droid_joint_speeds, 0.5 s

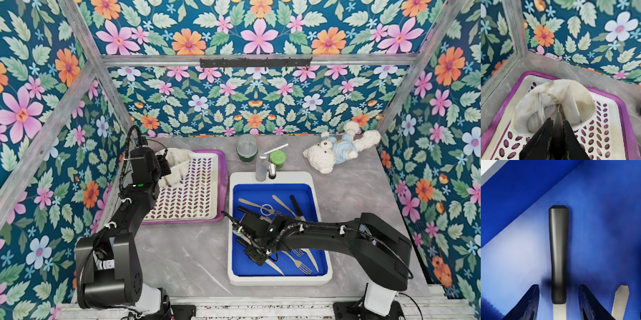R joints 61 105 65 -34 3 10, 190 19 25, 16 19 -97, 78 -63 0, 40. L joints 6 87 56 3 -3 -12, 457 361 195, 87 14 -47, 24 -96 16, 10. Camera -109 70 892, 63 0 -78, -1 -100 -1

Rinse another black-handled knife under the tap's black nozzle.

[0.00, 0.00, 0.00, 0.00, 0.00, 0.00, 0.56, -0.01, 0.01, 0.00, -0.01, -0.03, -0.01, 1.00]
